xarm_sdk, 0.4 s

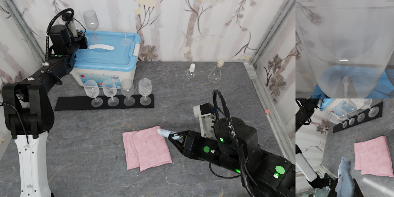R 206 -73 218, 49 71 -51, 16 -65 -75, 21. L 712 321 216, 99 -2 -16, -2 -100 1, 7. Camera -6 -2 712, 58 2 -81, 2 -100 -1
right.set_servo_cartesian([205.8, -72.8, 218.1, -124.2, -25.4, -18.6])
right.set_gripper_position(190)
left.set_servo_cartesian([712.1, 321.4, 215.6, 177.9, -80.9, 0.8])
left.set_gripper_position(62)

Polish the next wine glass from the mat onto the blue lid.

right.set_gripper_position(0)
left.set_servo_cartesian([712.1, 321.4, 209.2, 177.9, -81.3, 0.8])
left.set_gripper_position(298)
